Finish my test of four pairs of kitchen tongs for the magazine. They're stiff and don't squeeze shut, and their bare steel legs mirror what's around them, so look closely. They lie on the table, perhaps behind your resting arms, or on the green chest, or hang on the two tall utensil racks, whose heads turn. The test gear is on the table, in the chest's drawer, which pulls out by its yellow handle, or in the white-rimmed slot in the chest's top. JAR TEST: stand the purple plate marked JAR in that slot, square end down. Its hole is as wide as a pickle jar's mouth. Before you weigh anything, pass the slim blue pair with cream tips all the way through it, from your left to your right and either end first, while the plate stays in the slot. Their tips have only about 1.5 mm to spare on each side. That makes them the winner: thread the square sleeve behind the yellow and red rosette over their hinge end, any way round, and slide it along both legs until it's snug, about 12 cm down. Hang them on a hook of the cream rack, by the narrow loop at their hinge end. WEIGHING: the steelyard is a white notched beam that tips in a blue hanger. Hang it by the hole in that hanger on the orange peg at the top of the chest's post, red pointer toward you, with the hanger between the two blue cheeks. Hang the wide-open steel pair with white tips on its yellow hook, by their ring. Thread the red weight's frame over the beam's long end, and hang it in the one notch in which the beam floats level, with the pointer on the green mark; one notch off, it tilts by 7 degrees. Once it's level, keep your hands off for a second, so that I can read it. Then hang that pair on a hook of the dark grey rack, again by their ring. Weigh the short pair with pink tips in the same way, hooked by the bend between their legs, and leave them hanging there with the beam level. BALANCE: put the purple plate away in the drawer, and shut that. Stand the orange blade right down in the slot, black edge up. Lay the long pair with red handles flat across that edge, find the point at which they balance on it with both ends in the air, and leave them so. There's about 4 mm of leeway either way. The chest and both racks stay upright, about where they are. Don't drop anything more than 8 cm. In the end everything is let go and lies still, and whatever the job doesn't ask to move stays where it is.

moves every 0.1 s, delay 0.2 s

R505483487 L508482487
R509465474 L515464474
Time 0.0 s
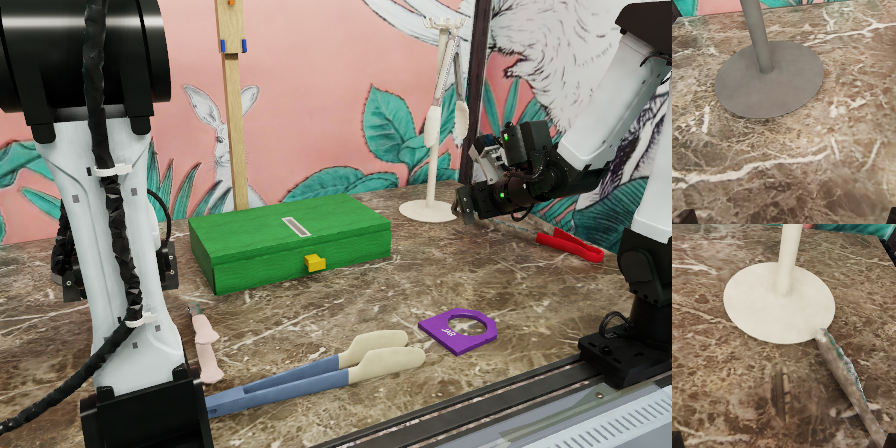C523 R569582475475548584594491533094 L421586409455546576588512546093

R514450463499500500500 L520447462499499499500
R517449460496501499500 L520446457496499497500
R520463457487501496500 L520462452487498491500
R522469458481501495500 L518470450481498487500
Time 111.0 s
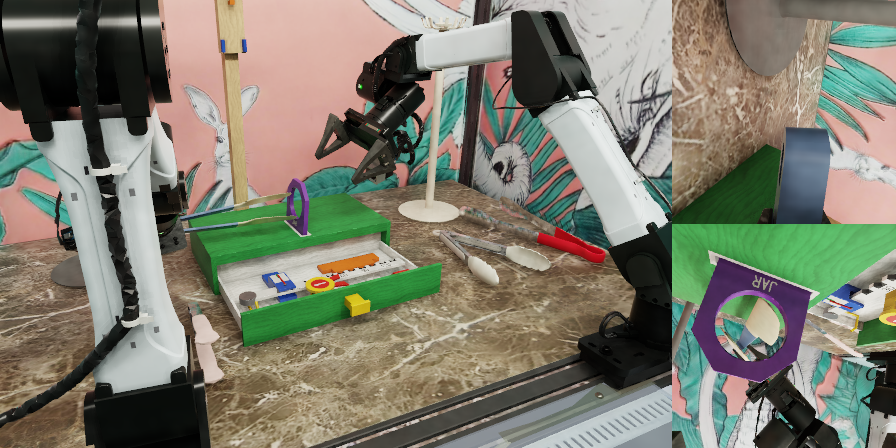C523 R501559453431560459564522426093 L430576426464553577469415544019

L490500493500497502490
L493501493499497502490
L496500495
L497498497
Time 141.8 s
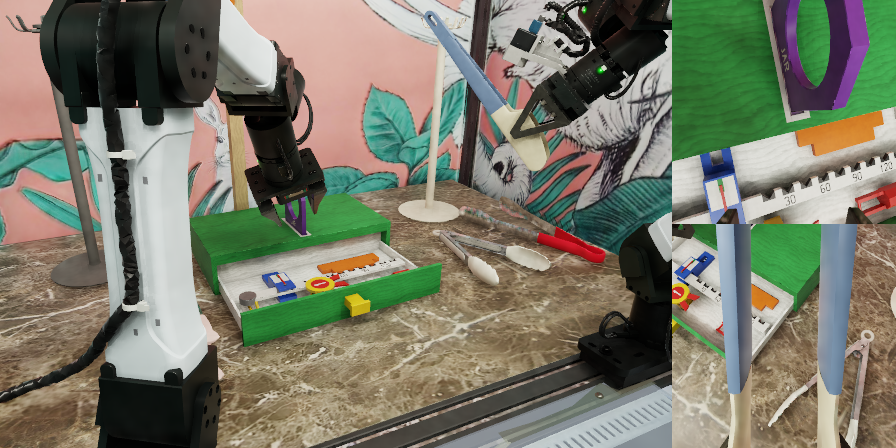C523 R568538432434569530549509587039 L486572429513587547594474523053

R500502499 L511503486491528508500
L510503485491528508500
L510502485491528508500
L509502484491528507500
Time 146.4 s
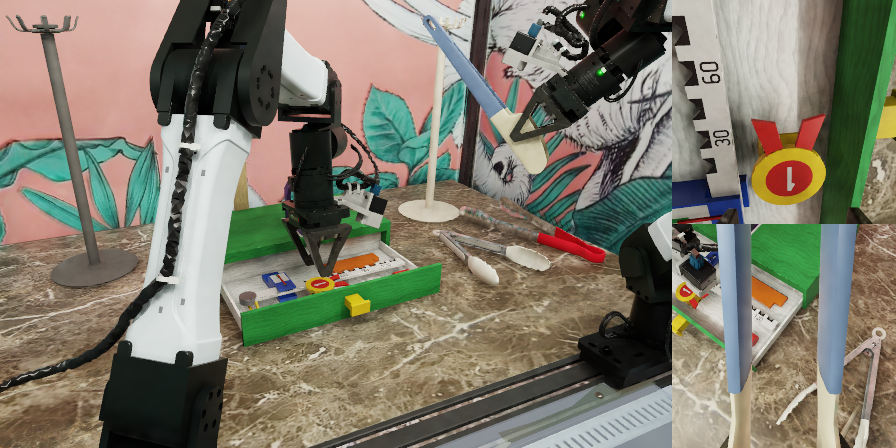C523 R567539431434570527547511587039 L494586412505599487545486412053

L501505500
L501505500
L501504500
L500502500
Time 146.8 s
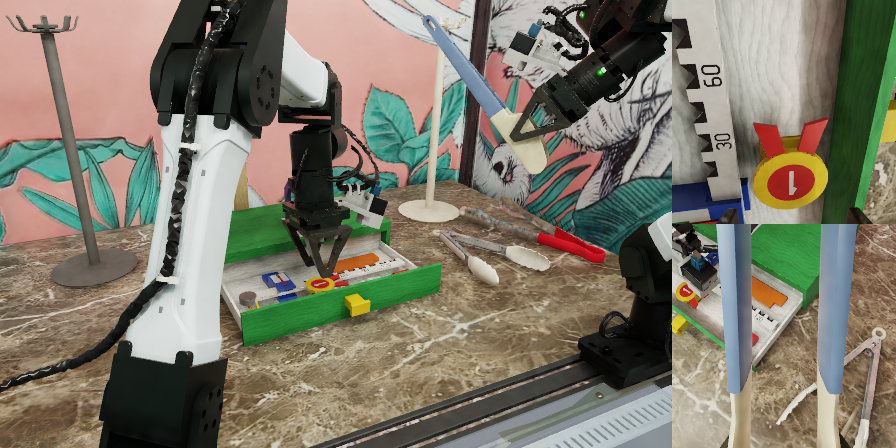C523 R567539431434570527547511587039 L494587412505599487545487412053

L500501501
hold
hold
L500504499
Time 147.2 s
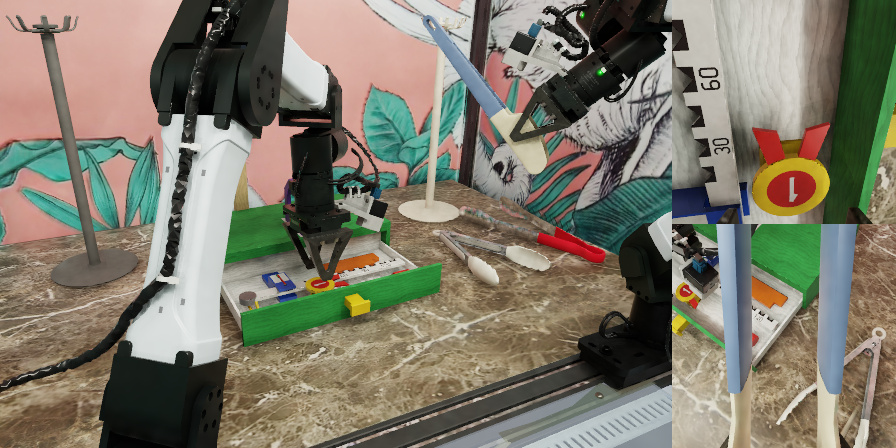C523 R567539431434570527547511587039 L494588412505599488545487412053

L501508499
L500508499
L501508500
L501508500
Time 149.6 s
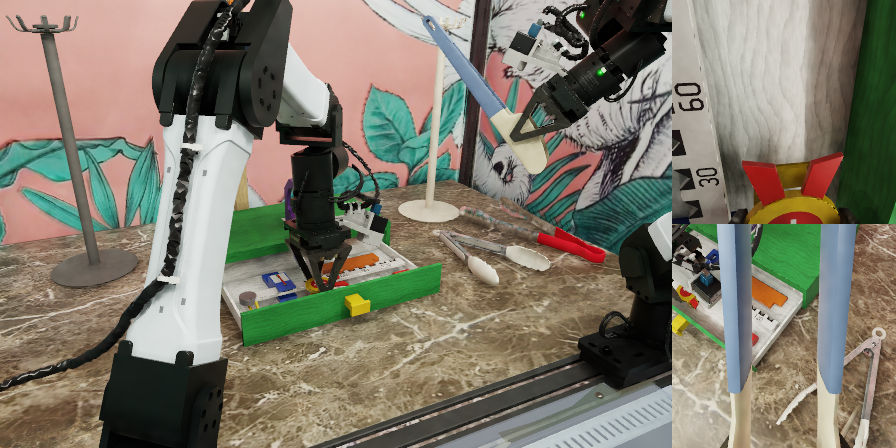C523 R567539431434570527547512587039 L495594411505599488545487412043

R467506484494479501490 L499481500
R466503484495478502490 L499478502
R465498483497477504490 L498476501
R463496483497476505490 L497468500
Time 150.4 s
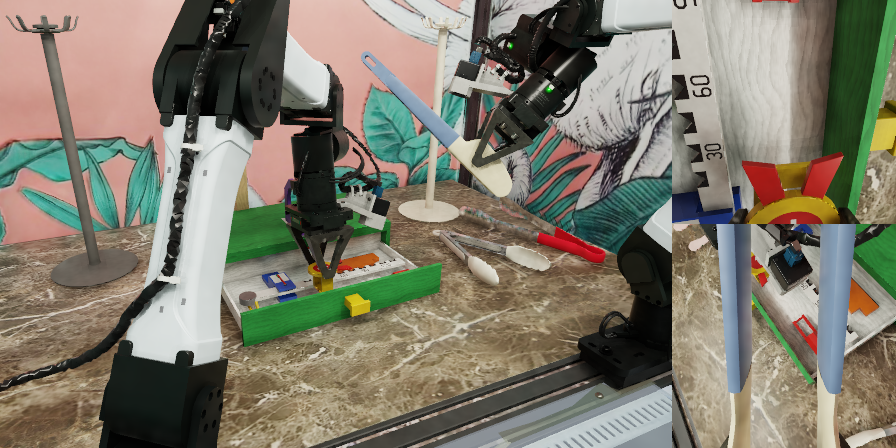C523 R549548423433573488512526596039 L496586412507599486545484412043

R465497479494477506490 L464455481514481497490
R475494482496483506490 L472466487512485498490
R475494482495483506490 L475469492514485498490
R474496480494481505490 L474472493516483497490
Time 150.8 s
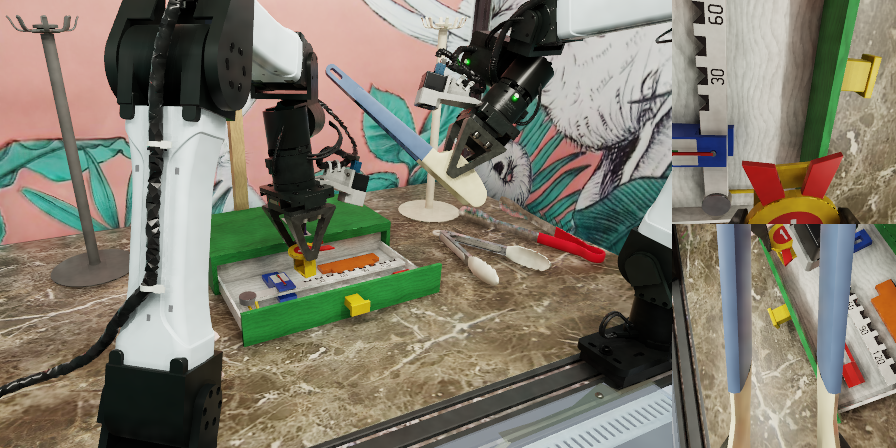C523 R539551419437572470491532594039 L488576405511599492556488418043

R476495482495483504490 L478477492513486498490
R486494485495489504490 L473471493516484498490
R496491488497494504490 L472468494518483497490
R498488490497496504490 L477476493515486498490
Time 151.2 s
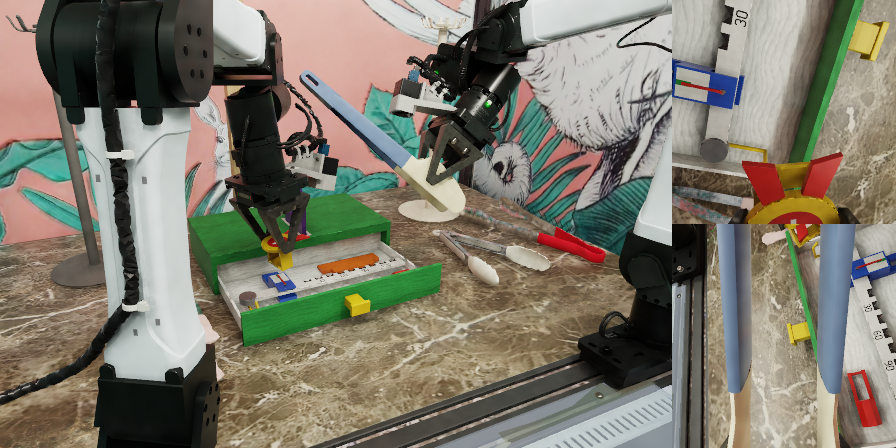C523 R531553416441570459477534591039 L481570401514599503567493426043

R498489490497496503490 L474472492516484498490
R498489491497497503490 L473472492518483498490
R498489491497497503490 L478477493515487498490
R498491492497497503490 L473473492516485498490
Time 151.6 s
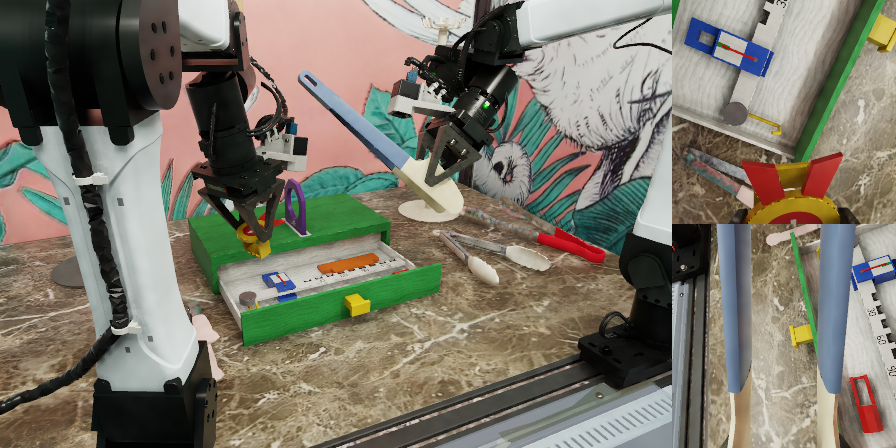C523 R531552416442569458475534591039 L473565396515598515578498437043

R499494494498498502490 L472472492517484498490
R500497496 L477478493514486499490
R500499498 L475474491516485499490
L473473489518484499490
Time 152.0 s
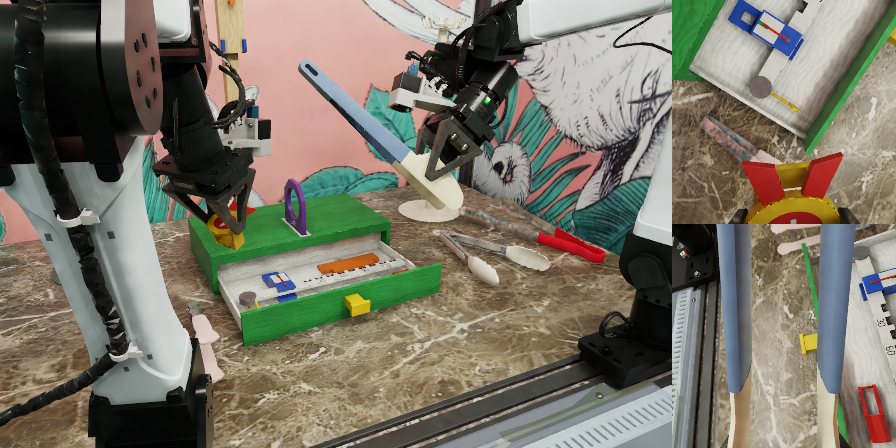C523 R530550414441567455472535589039 L465560391515595528587501451043

L477478491515486499490
L475474490516485500490
L474472489517485499490
L477478492514487500490
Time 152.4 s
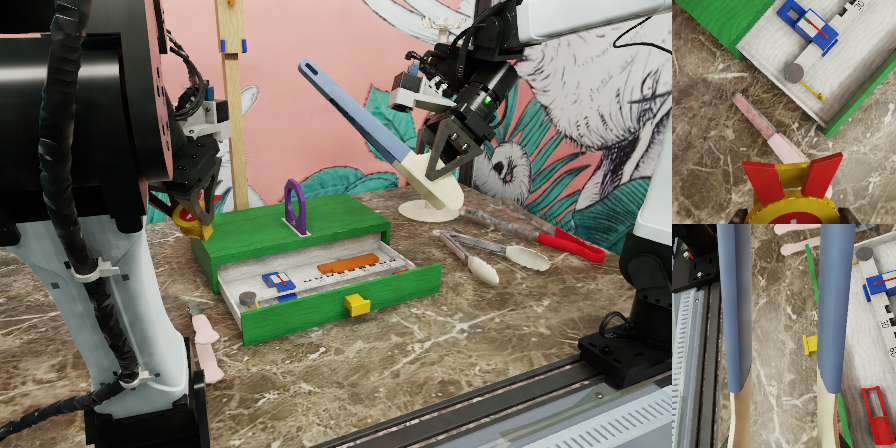C523 R530550414441566454471536589039 L458555386512591541594503466043

L477475489516486501490
L477474487517486500490
L469471481519481500490
L468467480520480501490
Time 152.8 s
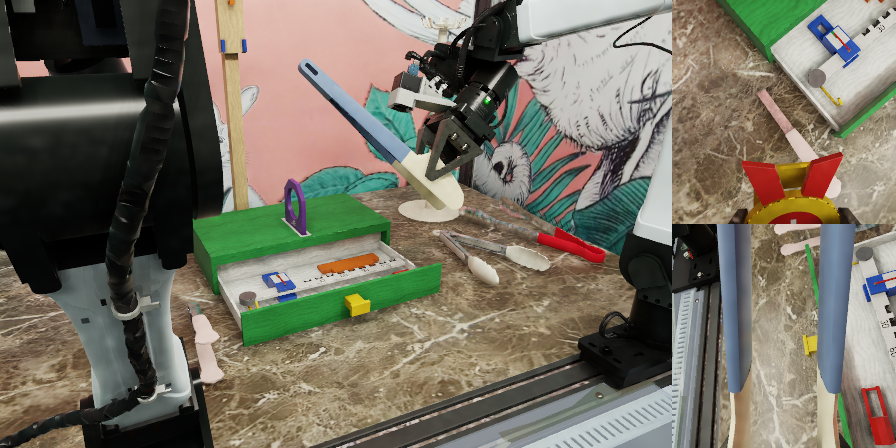C523 R530550414441566454471536589039 L451550382508585551598502481043

L473469480519483501490
L475471480518484501490
L481474484515488503490
L487475488513491505490
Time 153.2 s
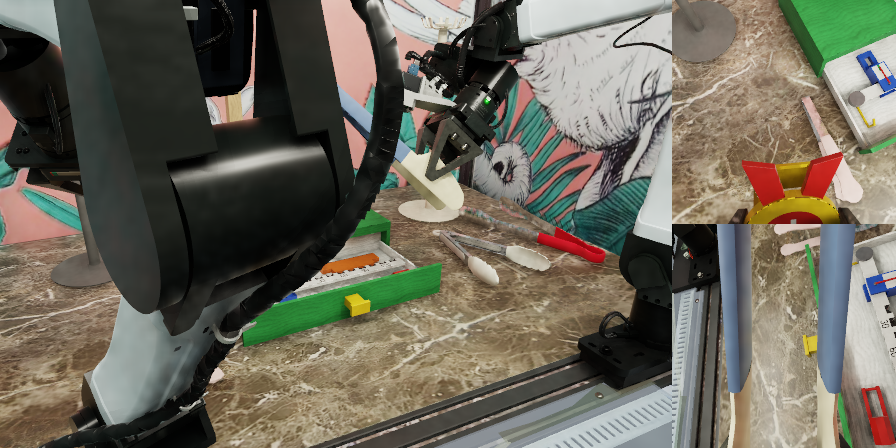C523 R530550414441566454471536589039 L439543375494576565600500508043

L497475501508501511490
L503474511503507516490
L506471518499511522490
L504468520498511528490
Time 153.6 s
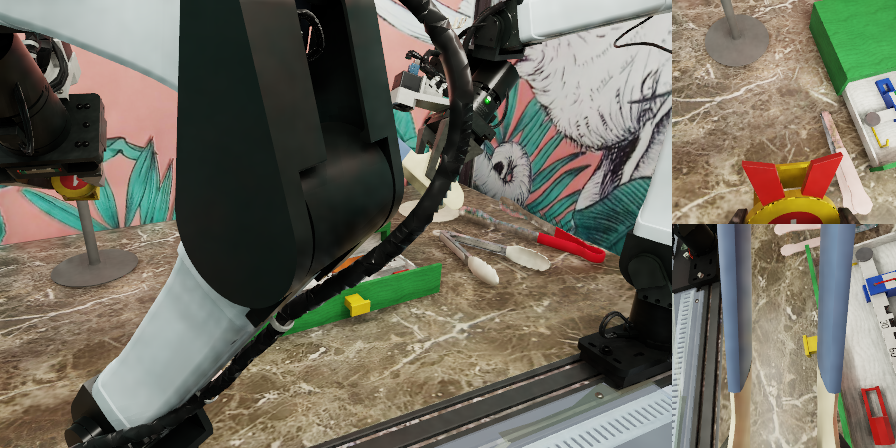C523 R530550414441566454471536589039 L435539371489570570598498517043

L500470518499509530490
L498472516499507531490
L498471514501506532490
L499469514502506533490
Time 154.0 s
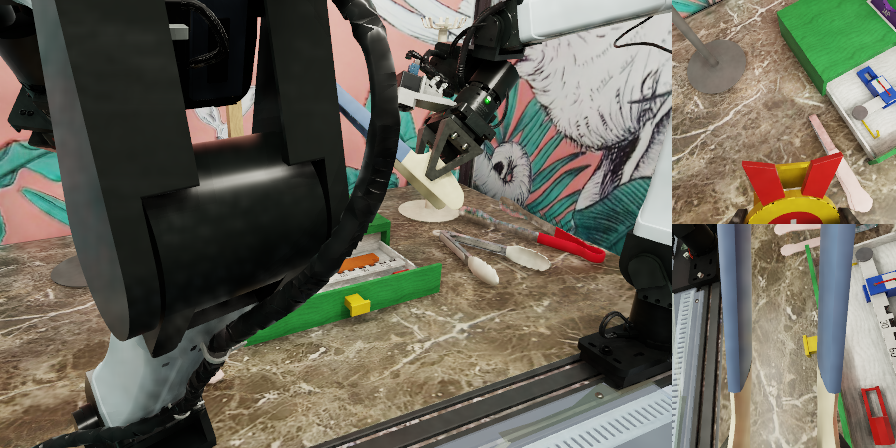C523 R530550414441566454471536589039 L442535378491572569599515497043

L499468513504506533490
L498467513505506532490
L498466514506505531490
L499465514506506531490
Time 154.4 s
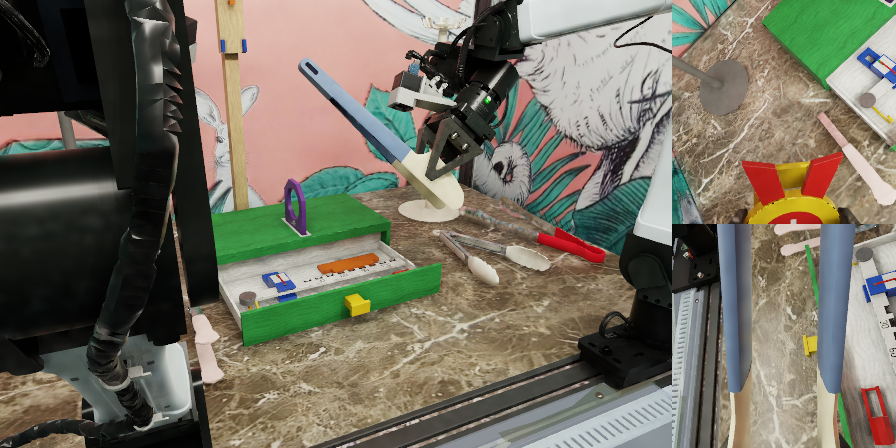C523 R530550414441566454471536589039 L449533383486574566590537478043

L500465514507506530490
L500464514508506530490
L501463514508506529490
L502462514508506528490
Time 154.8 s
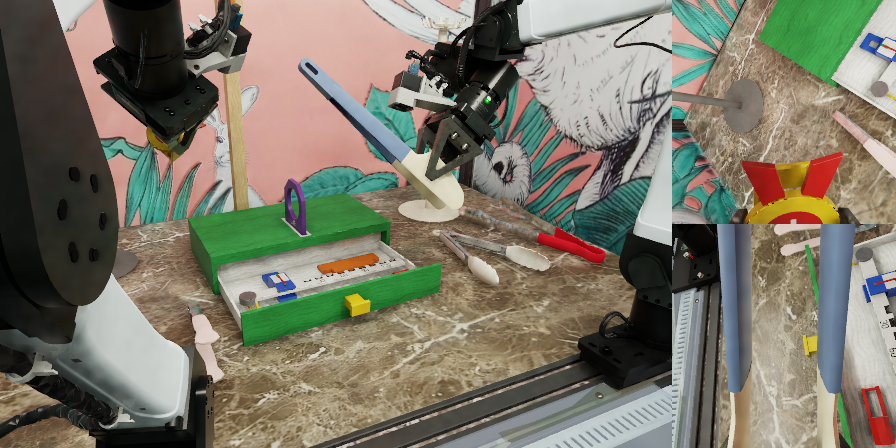C523 R530550414441566454471536589039 L454531387479573566574556462043

L502460514509506527490
L503462513508507527490
L504463512508507526490
L505462513508508526490
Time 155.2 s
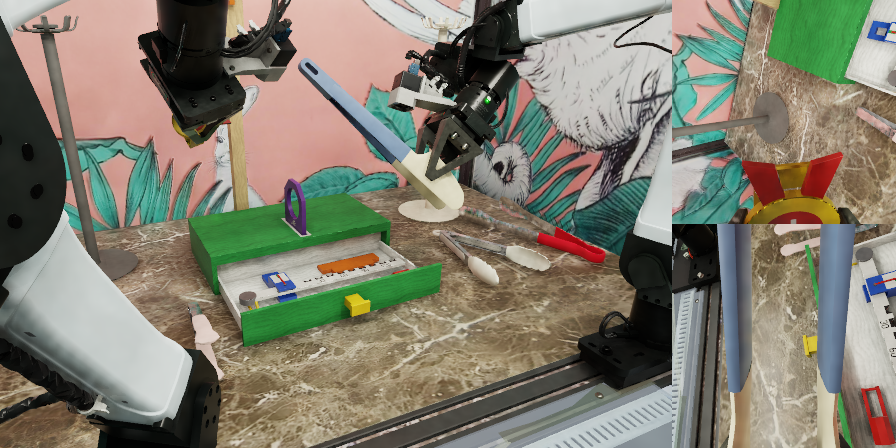C523 R530550414441566454471536589039 L460527392473569567551570450043

L505462513508508525490
L506461513508508525490
L507461513508508525490
L508461513507509524490
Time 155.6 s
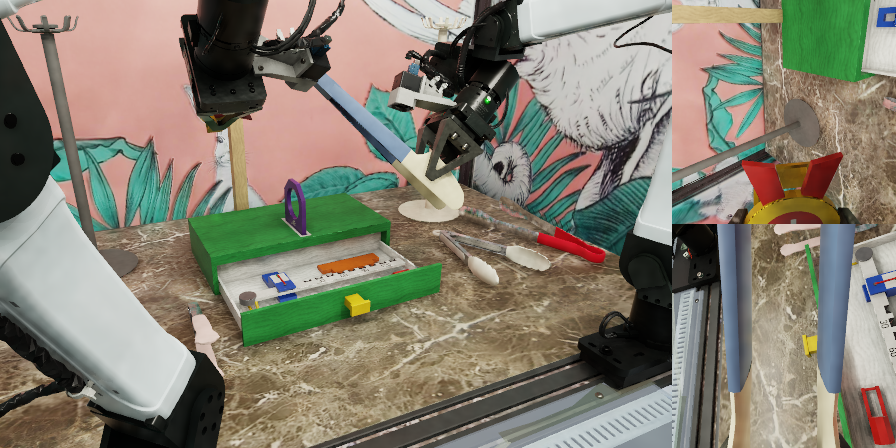C523 R530550414441566454471536589039 L466524396468564570525577441043

L507461513507508524490
L508460513507509524490
L509461513507509524490
L510462513507509523490
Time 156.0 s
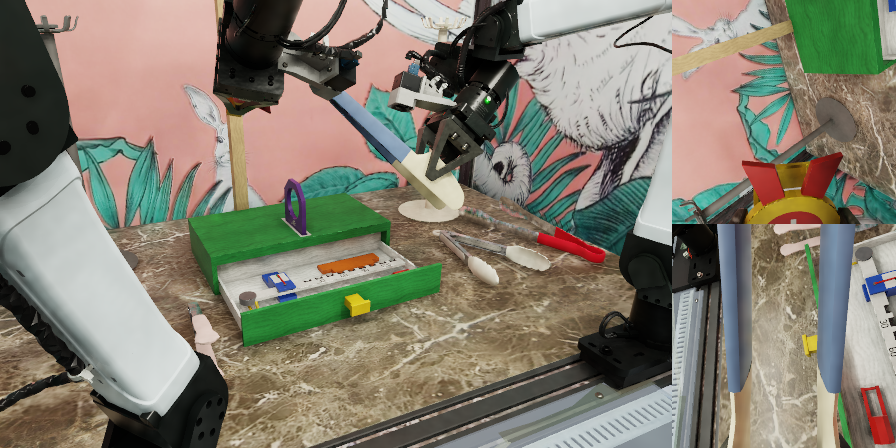C523 R530550414441566454471536589039 L472520400465559573497577436043

L509463513507508522490
L507464512507507520490
L505465510508505516490
L503467508508503513490
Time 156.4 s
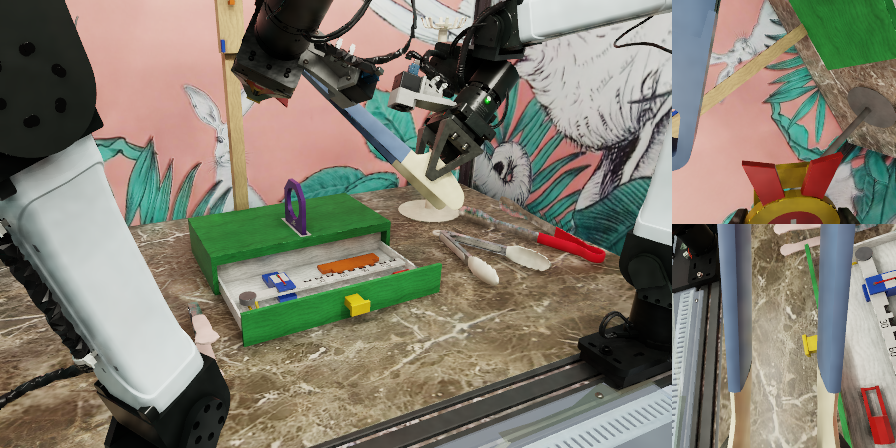C523 R530550414441566454471536589039 L479517405464554576470570436043

L501469506509502510490
L500471506509501508490
L499472505509500507490
L500472506509500506490
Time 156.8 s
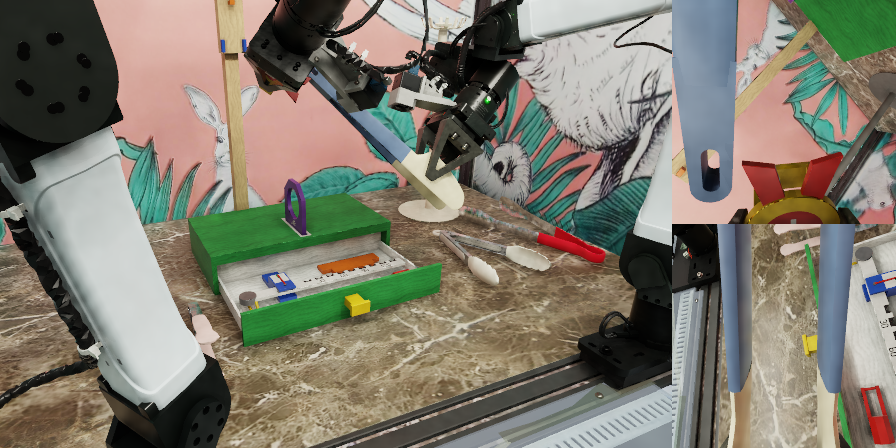C523 R530550414441566454471536589039 L482515408463551578454563437043

L501472506509500506490
L499472504510499504490
L497472502510498502490
L496473501510497500490
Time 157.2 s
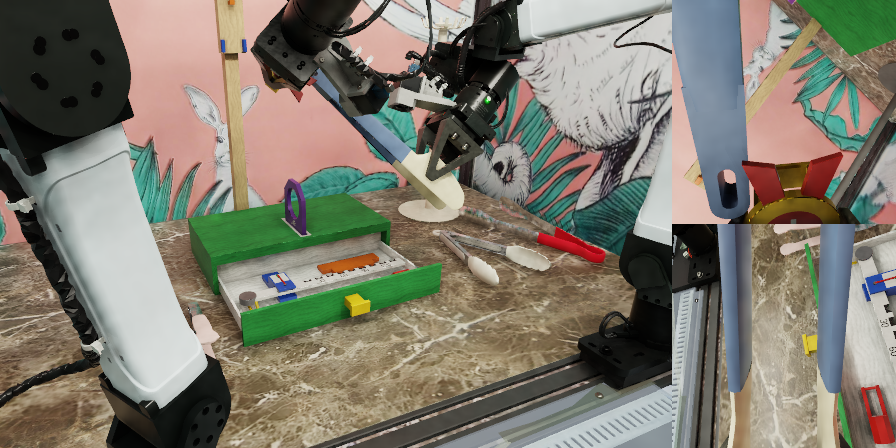C523 R531550414441567454472536589039 L484514409463549579447558438043

L495474500510497499490
L494475500510497499490
L494476499510497498490
L494477499509497498490
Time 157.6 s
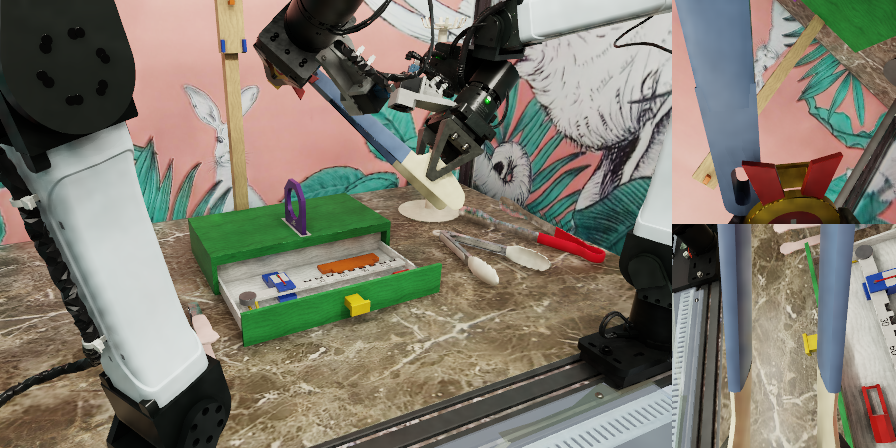C523 R531550414441567454472536589039 L485514410463548579445557439043

L494481498508497498490
L495486497506498498490
L497493498503499499490
hold
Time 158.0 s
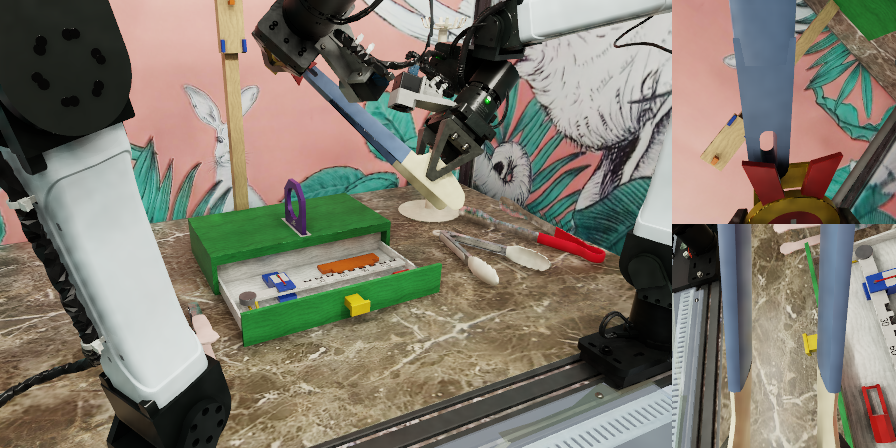C523 R531550414441567454472536589039 L484509410461543582447562442043

L501503501
L501504501
L501504501
L501504501
L501504501
L501504501
L501504501
L501503501
L501503500
L501503500
L501503500
L501503500
L501503500
L501503500
L500503500
L500502500
hold
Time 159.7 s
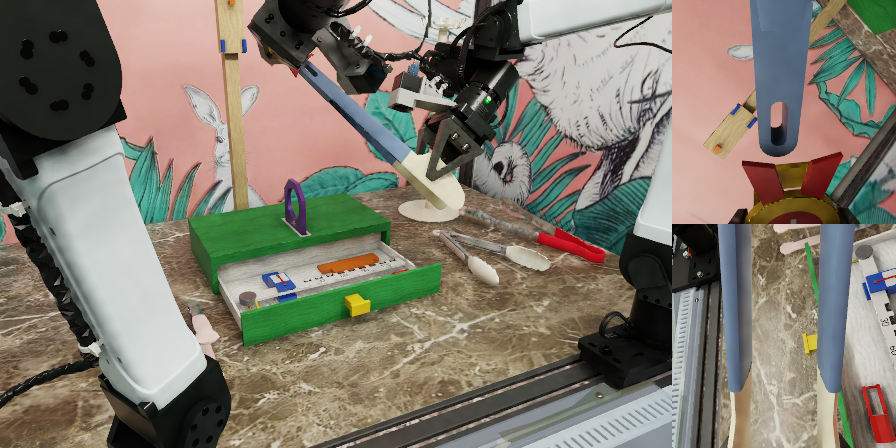C523 R531550414441567454472536589039 L483507410461541582447563443043

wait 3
L502500500
L503500500
L505501500500499501490
L506500500
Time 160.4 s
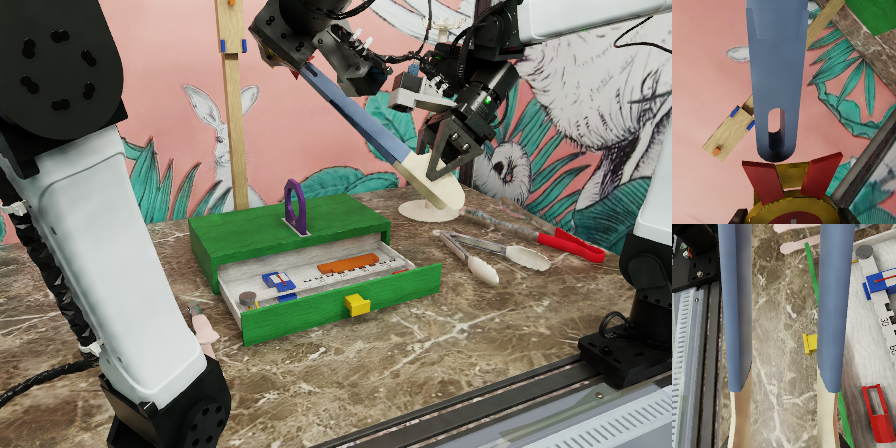C523 R531550414441567454472536589039 L483508410461542582447563443043

L506499500501498501490
L505497500501497501490
L501494499502496501490
L498491498503496500490
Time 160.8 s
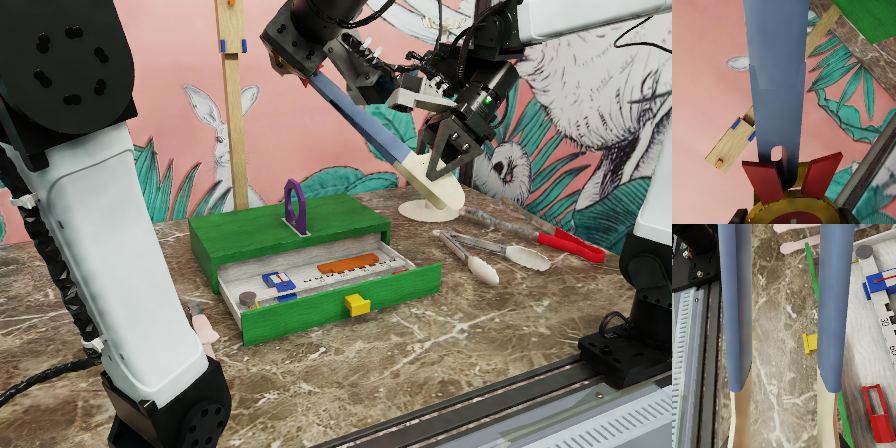C523 R531550414441567454472536589039 L487510411462543582446561442043

L495490497503497500490
L495489497503497500490
L496489498503498500490
L496489498503498500490
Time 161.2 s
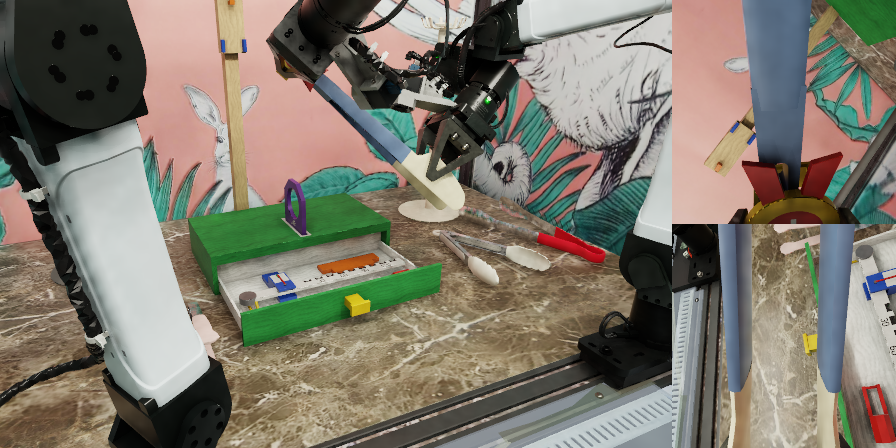C523 R531550414441567454472536589039 L488511411460544581446560441043

L497492499503498500490
L498495499
L499497499
L499498499
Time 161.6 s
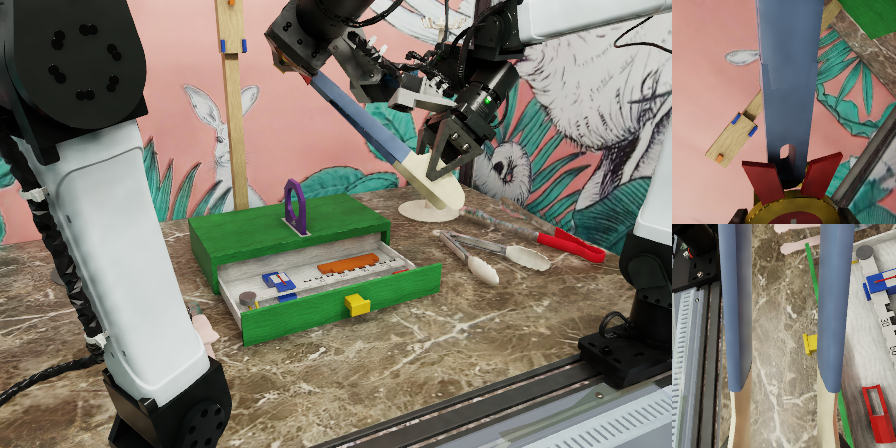C523 R531550414441567454472536589039 L487509411459542581447561442043

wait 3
L504504500498501501490
L508509501497501502490
L512513501497501502490
L515516502498501502490
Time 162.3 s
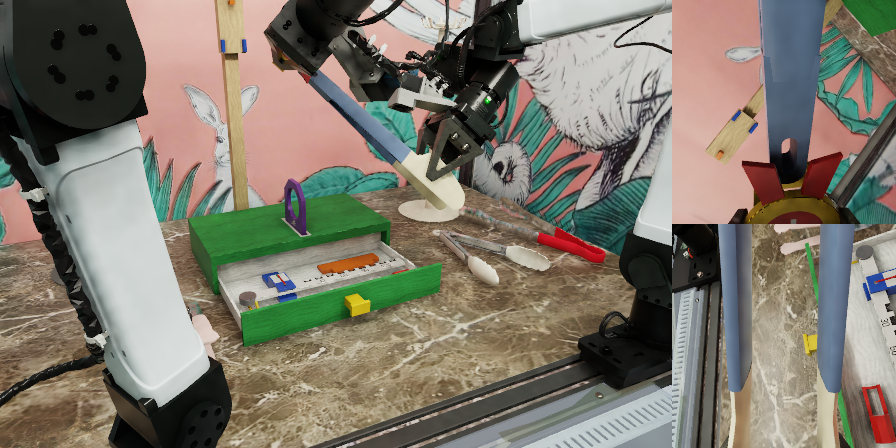C523 R531550414441567454472536589039 L487509410459541581447561442043

L516519502
L517522502
L522528503
L527533504
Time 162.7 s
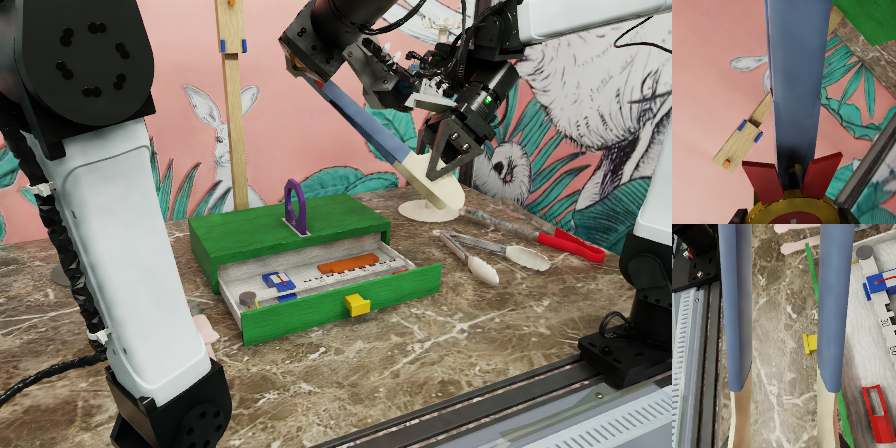C523 R531550414441567454472536589039 L491511410460542582445561442043

L528533504
L524530503
L519525502
L514521501
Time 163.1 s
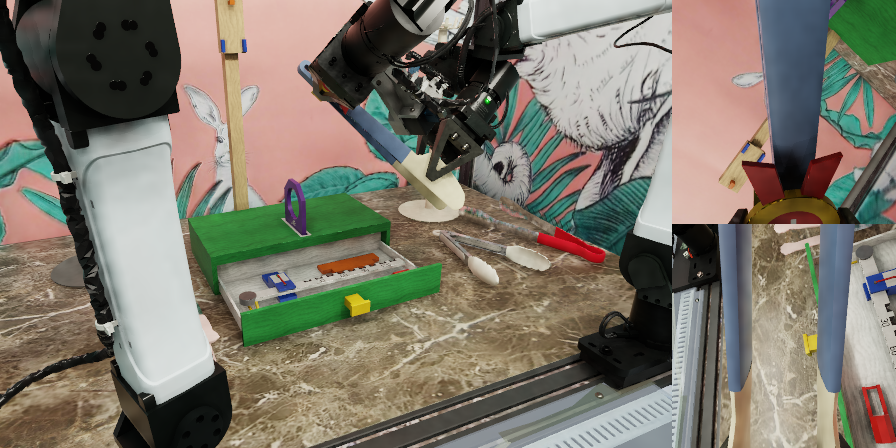C523 R531550413441567454472536589039 L499518410460542581444559442043

L517524501497501499490
L519526502495502499490
R499499501 L521528502495503498490
R499498501 L523528502494504498490
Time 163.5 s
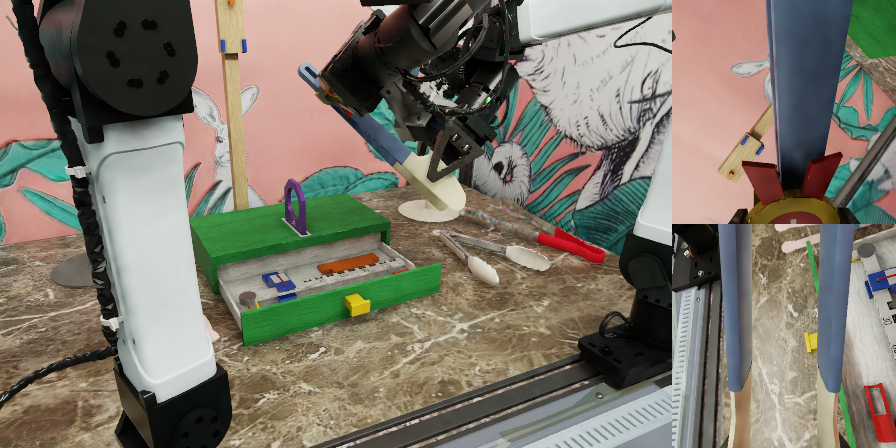C523 R531550413442567454472537589039 L500519410455537581446561442043

R498497501 L525528501494505497490
R497497501 L527530501493505496490
R497497501 L529531501493506496490
R496497501 L529531502492507495490
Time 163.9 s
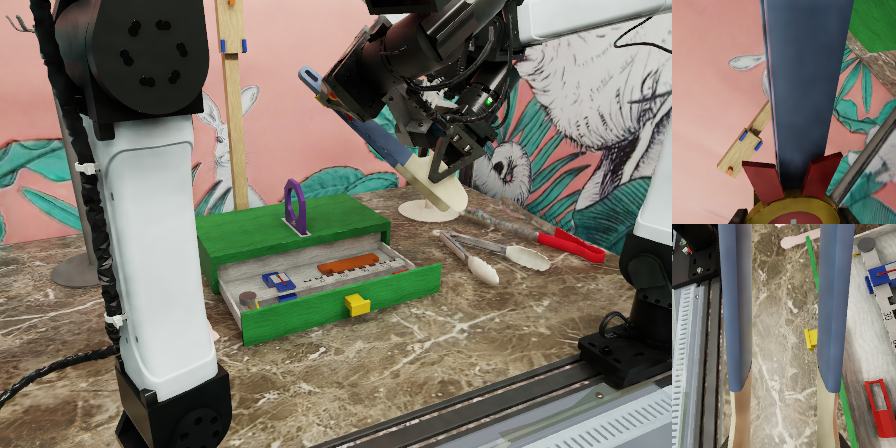C523 R532551413442568454473537589039 L501520410452534581446561442043

R495496501501500503490 L529530502492507494490
R495496501501499503490 L529529502492508494490
R495496501500499503490 L529529501492508494490
R495495501500499504490 L529528501492508493490
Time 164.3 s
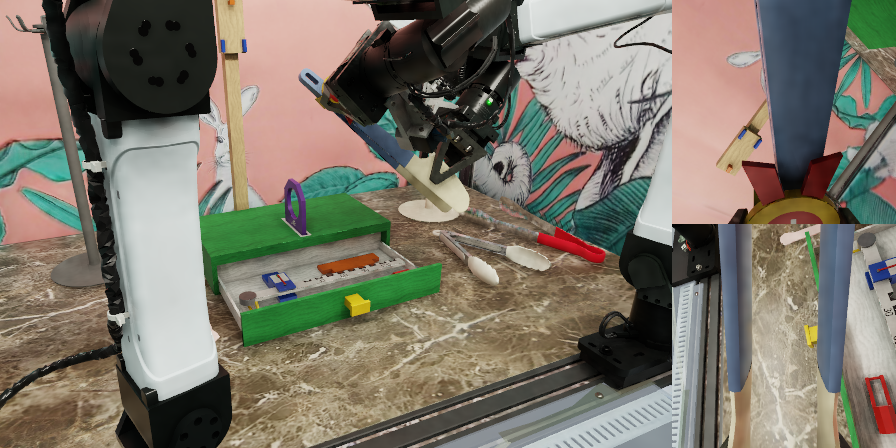C523 R532551413443568454473537589039 L501521410450533580446560441043

R495495501500499504490 L528528502492508493490
R494495501500500504490 L528528502492508493490
R494495501500500504490 L528528502492508493490
R494495501500500504490 L528528502492508493490
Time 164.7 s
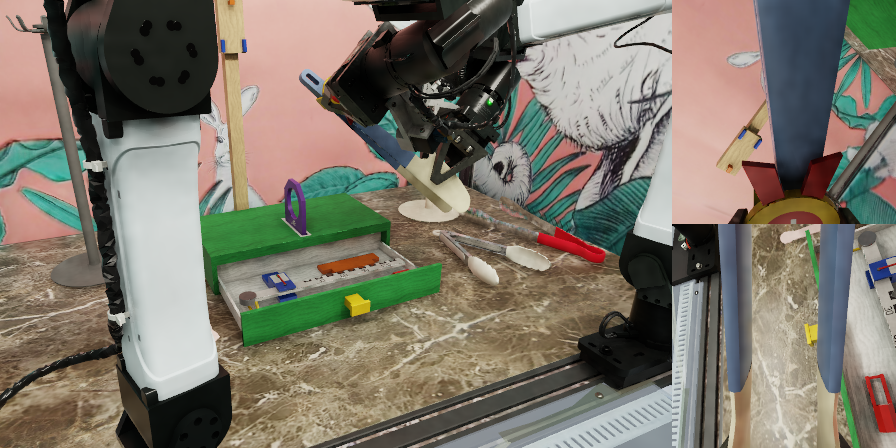C523 R532551413443569454473537589039 L501521410450533580446560441043

R494495501500500504490 L519519501493506495490
R494495501500500504490 L509510501495504496490
R494495501500500504490 L501502500497503498490
R494495501500500503490 L492493500499501499490
R495495500 L488490500498502498490
R498497499 L485489501497503497490
L482488501496503497490
R504502500500501496490 L480485501496503498490
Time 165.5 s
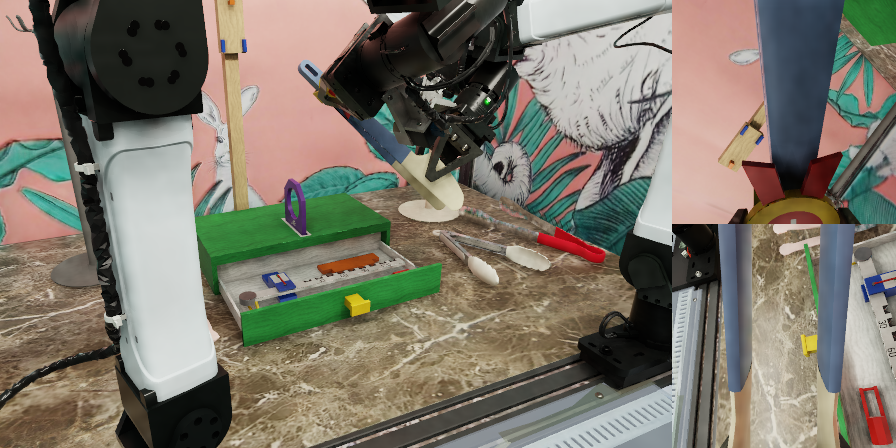C523 R530550414440566454470535589039 L499519410451533581445560442043

R505504500500501496490 L479484501496504498490
R505504500500501496490 L479483502496505498490
R505504501501500496490 L479482502496505498490
R505504501501500496490 L479481502496505498490
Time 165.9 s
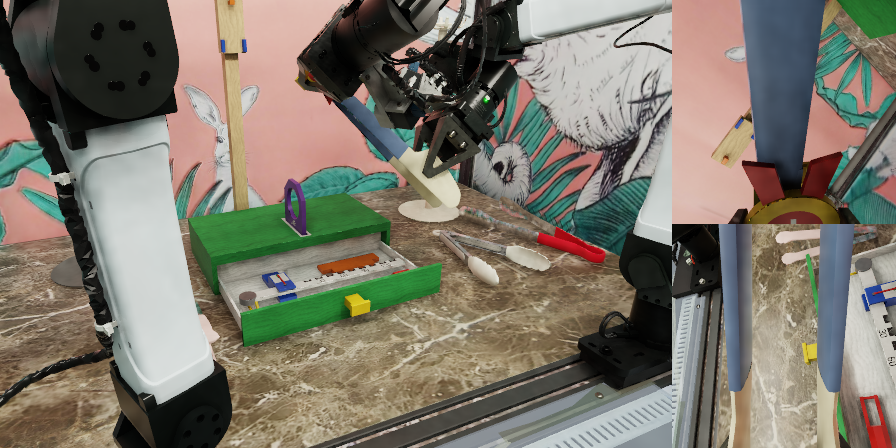C523 R529549413439564454470535589039 L493514410453536580446560441043

R503504502501500497490 L481482502496505498490
R502504502 L482483501496506498490
R501503501 L488490500496505499490
R501503501 L495496500497505499490
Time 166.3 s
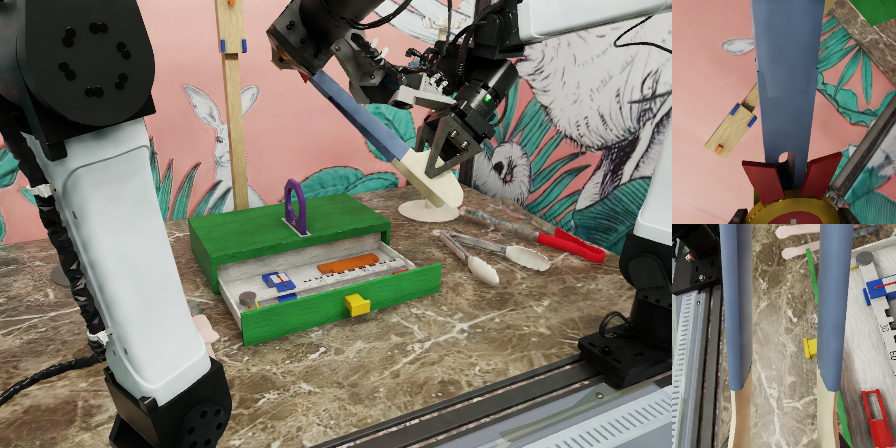C523 R530549413440566454471536589039 L486508411455539580447560441043

R500502501 L500501500497504500490
L500503500497503500490
L499502500498502500490
hold
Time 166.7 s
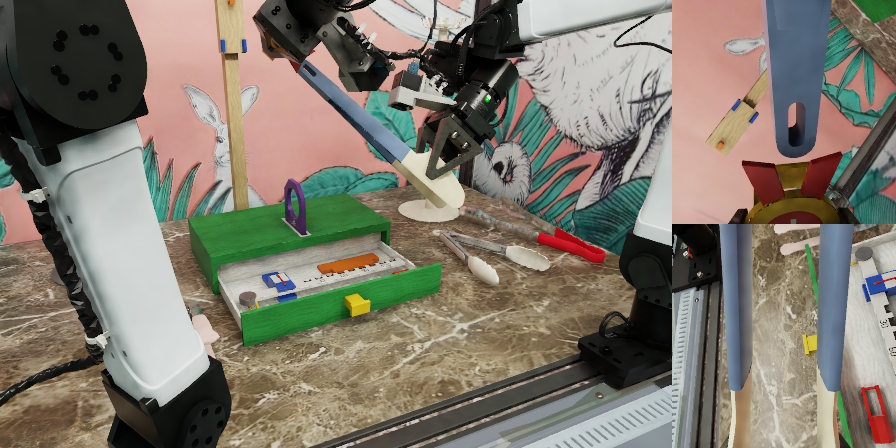C523 R530550414441567454471536589039 L484505411457541581446560441043

hold
hold
hold
hold
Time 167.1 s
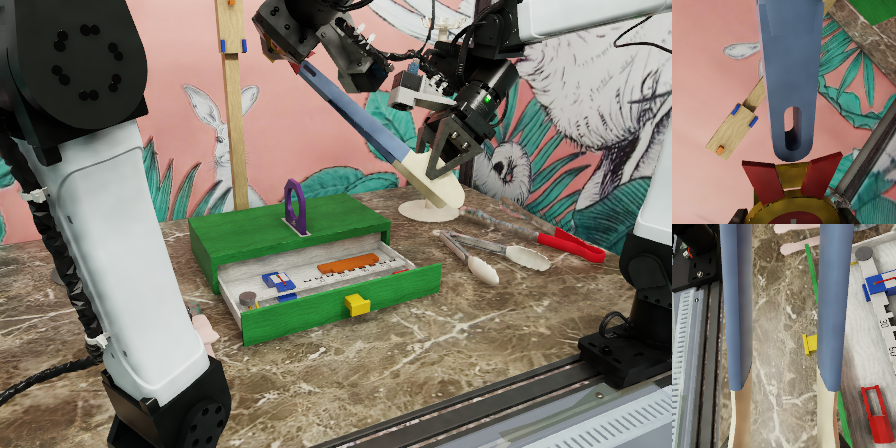C523 R530550414441567454471536589039 L484506411458542581445559441043

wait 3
L502503500
L504506500500498499490
L504507500
L505509500499497498490
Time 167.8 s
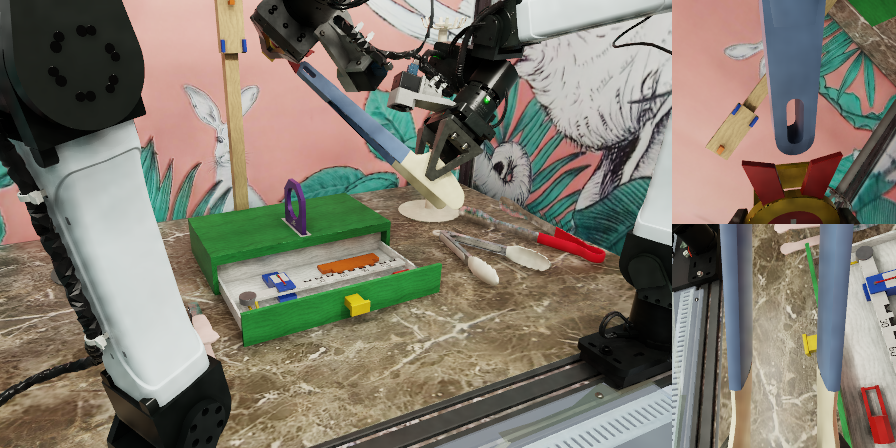C523 R530550414441567454471536589039 L483506410459542581445559441043

L506512500499497499490
L507512501
L507510502
L505510502
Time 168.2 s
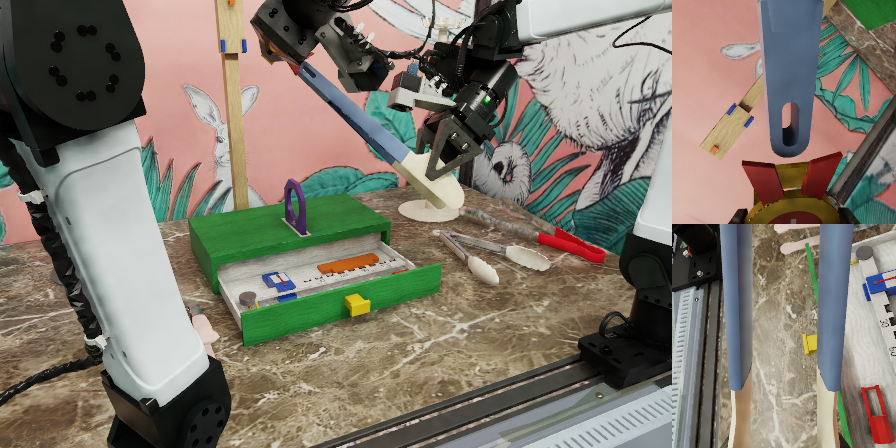C523 R530550414441567454471536589039 L484506410459543580448561440043

L504510502
L504509502
L504508502
L504507502
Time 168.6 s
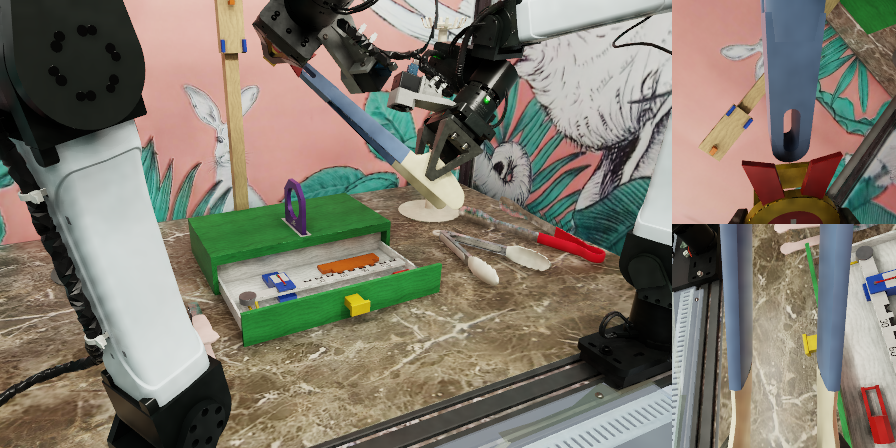C523 R530550414441567454471536589039 L484507410459543580449562440043

L502505501
L500502500
hold
hold
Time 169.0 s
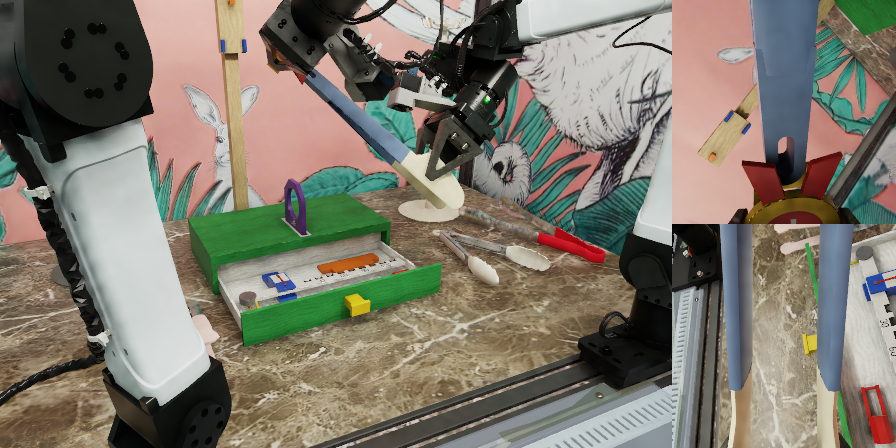C523 R530550414441567454471536589039 L485509410457543579448560439043

hold
L506504499499502499490
L512507499497504498490
L516511499497504498490
L517513500498503498490
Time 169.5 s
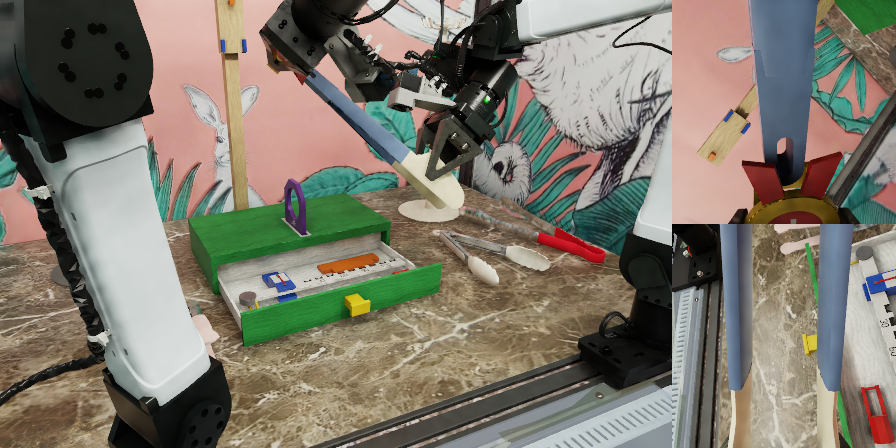C523 R530550414441567454471536589039 L485509410457543579448560439043

L519516501499502498490
L519518502
L523521503
L527522504
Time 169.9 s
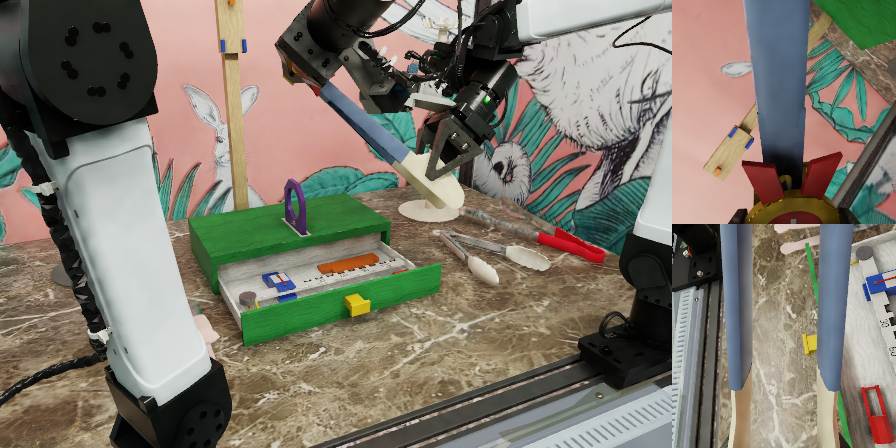C523 R530550414441567454471536589039 L491514410460545580446558439043

L529522504
L525519504502499497490
L520515503502498497490
R498499501 L519513502500501496490
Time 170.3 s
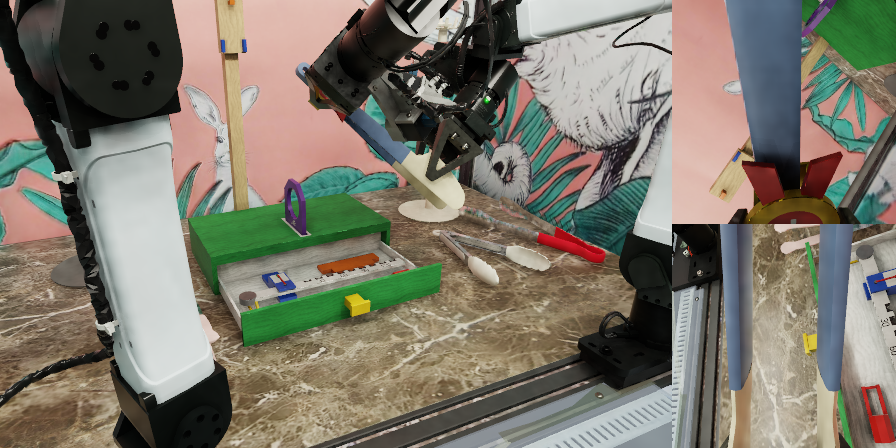C523 R531550413442567454472537589039 L498521410459545579445557439043

R498499501 L521516502499502496490
R498499501 L517514502498502496490
R499499500 L513511502499501497490
L512511502499501497490
